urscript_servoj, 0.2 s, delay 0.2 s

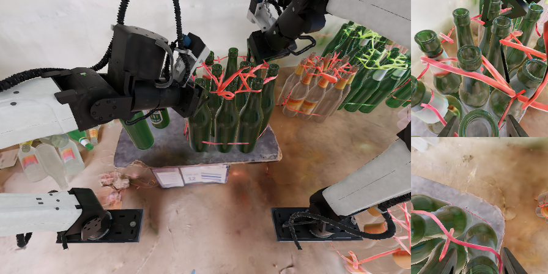R joints 18 91 89 -55 -3 -4, 380 -146 241, 50 22 -84, 39 -92 0, 47. L joints -47 67 51 -15 0 -1, 259 7 236, 59 -62 -52, -72 -69 1, 49. Camera -82 -10 543, 56 2 -83, -1 -100 -3
servoj([0.3206, 1.5887, 1.5528, -0.9610, -0.0466, -0.0702]) # right
rq_move(129) # right
servoj([-0.8139, 1.1690, 0.8873, -0.2599, -0.0006, -0.0100]) # left
rq_move(123) # left

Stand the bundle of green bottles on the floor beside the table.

servoj([0.3209, 1.5851, 1.5510, -0.9609, -0.0443, -0.0704]) # right
rq_move(245) # right
servoj([-0.8118, 1.1705, 0.8878, -0.2591, -0.0066, -0.0096]) # left
rq_move(236) # left
